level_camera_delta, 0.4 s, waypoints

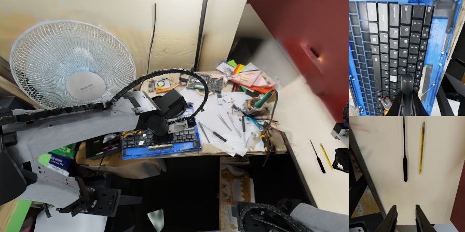R 514 500 94, 20 98 -2, 98 -20 -6, 27. L -50 519 225, 12 98 19, 17 17 -97, 14. Camera 590, -3 86 50, 100 4 0

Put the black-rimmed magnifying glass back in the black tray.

R500500500500500500501 L341494502497506505486
